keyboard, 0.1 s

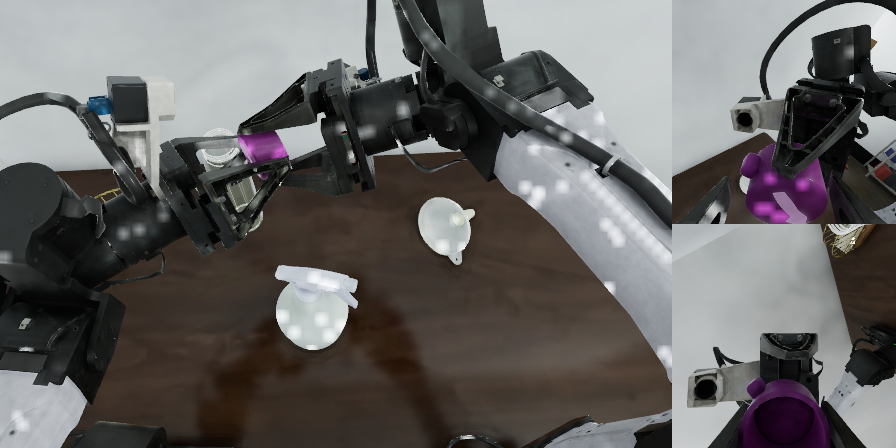R -69 401 263, -95 26 -14, 30 86 -41, 48. L -74 409 262, 83 0 55, 47 -52 -71, 69. Camera 720, -1 90 43, 100 1 0

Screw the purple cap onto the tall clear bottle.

R> x10
